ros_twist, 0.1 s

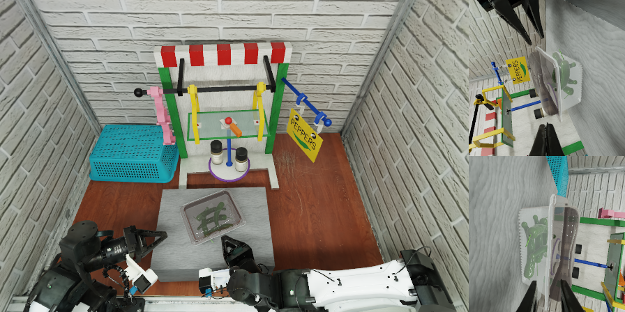R 138 -39 208, 80 50 -33, 28 18 94, 23. L 146 132 233, 44 -86 -27, -1 29 -96, 0. Camera -115 -57 903, 62 0 -78, 0 -100 1

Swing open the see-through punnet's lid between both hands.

right_twist: {linear: {x: 0.000, y: 0.000, z: 0.000}, angular: {x: 0.00, y: 0.00, z: 0.00}}
right_gripper: {position: 0.024}
left_twist: {linear: {x: 0.000, y: 0.000, z: 0.000}, angular: {x: 0.00, y: 0.00, z: 0.00}}
left_gripper: {position: 0.000}
